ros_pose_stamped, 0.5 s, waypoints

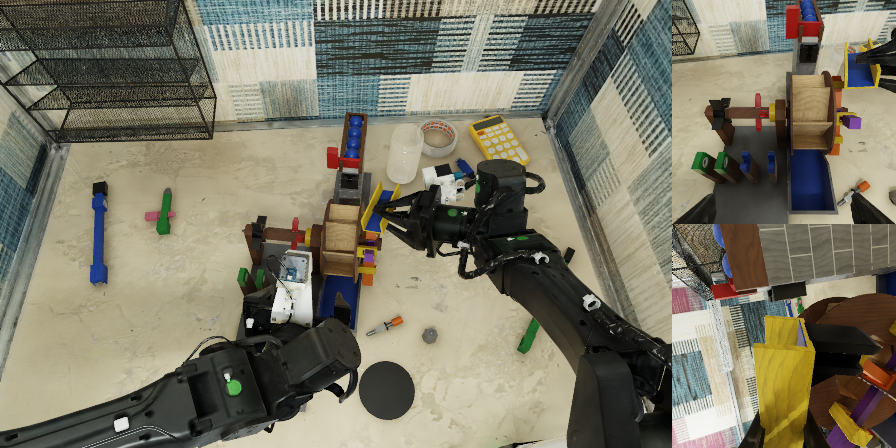R 383 -133 199, 38 88 -29, -23 -22 -95, 21. L 251 -6 204, 81 -14 -56, -17 -98 0, 94. Camera 19 -46 827, 49 -2 -87, -5 -100 -1
right_pose: {position: {x: 0.3835, y: -0.1327, z: 0.1990}, orientation: {x: -0.776, y: 0.209, z: -0.084, w: 0.589}}
right_gripper: {position: 0.0211}
left_pose: {position: {x: 0.2514, y: -0.0059, z: 0.2040}, orientation: {x: 0.881, y: -0.078, z: 0.465, w: 0.039}}
left_gripper: {position: 0.0938}

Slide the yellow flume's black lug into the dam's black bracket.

right_pose: {position: {x: 0.3990, y: -0.0836, z: 0.2478}, orientation: {x: -0.710, y: 0.018, z: -0.102, w: 0.696}}
right_gripper: {position: 0.0000}
left_gripper: {position: 0.0940}
